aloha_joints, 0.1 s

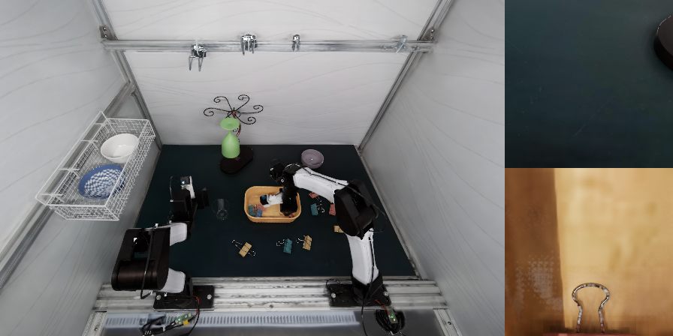R joints 34 122 94 -64 0 -55, 327 -82 44, -3 -2 -100, 100 -1 -3, 40. L joints 1 83 23 35 -2 -5, 382 319 102, 91 5 -42, 8 -99 7, 88. Camera -133 78 880, 64 -1 -77, -1 -100 1
[0.017, 1.447, 0.402, 0.608, -0.033, -0.089, 1.00, 0.593, 2.126, 1.643, -1.113, 0.000, -0.959, 0.45]

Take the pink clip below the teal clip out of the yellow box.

[0.017, 1.447, 0.402, 0.608, -0.033, -0.089, 1.00, 0.593, 2.115, 1.615, -1.078, 0.002, -0.960, 0.39]
